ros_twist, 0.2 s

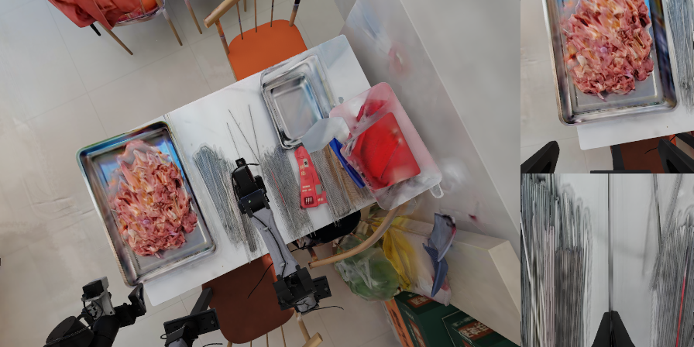R 476 -143 75, 25 2 -97, 9 -100 0, 2. L 275 271 314, 44 -1 -90, -1 -100 1, 92. Camera 454 -176 1031, 5 -2 -100, -27 -96 0

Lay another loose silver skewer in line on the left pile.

right_twist: {linear: {x: -0.113, y: 0.090, z: 0.008}, angular: {x: -0.01, y: 0.02, z: 0.04}}
right_gripper: {position: 0.000}
left_twist: {linear: {x: 0.000, y: 0.000, z: 0.000}, angular: {x: 0.00, y: 0.00, z: 0.00}}
left_gripper: {position: 0.092}
